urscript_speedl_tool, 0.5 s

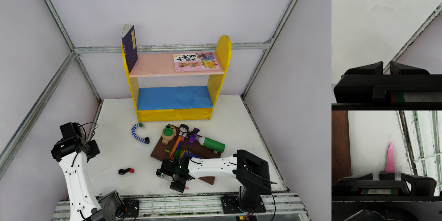R 48 857 228, -9 100 4, -30 1 -95, 56. L -362 659 304, -23 91 35, -87 -3 -50, 11. Camera 877, -1 76 65, 100 2 0

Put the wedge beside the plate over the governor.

speedl(in_tool([-0.001, -0.001, -0.004, 0.00, -0.01, 0.00]), a=5) # right
rq_move(210) # right
speedl(in_tool([0.000, 0.000, 0.000, 0.00, 0.00, 0.00]), a=5) # left
rq_move(227) # left
